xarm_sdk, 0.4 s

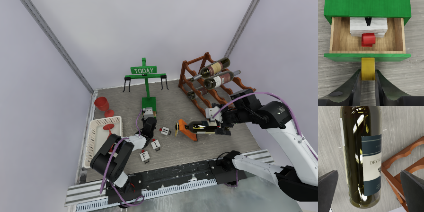R 186 -210 263, 32 47 -82, 95 -18 26, 87. L 360 116 35, 87 -9 -48, -10 -99 0, 16. Camera -27 107 824, 53 -8 -84, -17 -99 -1
right.set_servo_cartesian([186.4, -210.2, 263.1, 162.2, -30.0, 88.4])
right.set_gripper_position(839)
left.set_servo_cartesian([360.1, 116.2, 34.6, 179.5, -61.1, -5.5])
left.set_gripper_position(153)

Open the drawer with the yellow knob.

right.set_servo_cartesian([186.3, -210.1, 263.1, 162.2, -30.0, 88.3])
right.set_gripper_position(848)
left.set_servo_cartesian([320.4, 122.8, 30.8, 179.6, -59.7, -5.1])
left.set_gripper_position(0)
